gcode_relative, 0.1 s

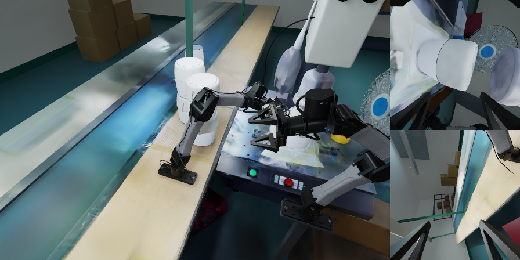R -91 -13 477, -29 93 -24, 11 -22 -97, 91. L 410 -106 219, 29 -86 -43, 18 -39 90, 92. Camera -615 -27 910, 70 28 -65, 36 -93 0

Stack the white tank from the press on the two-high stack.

T1 G91 G1 X0.0 Y0.0 Z0.0 A0.0 B0.0 C0.0 S92.0
T2 G91 G1 X0.0 Y-0.6 Z-1.0 A0.1 B-0.1 C-0.1 S92.0
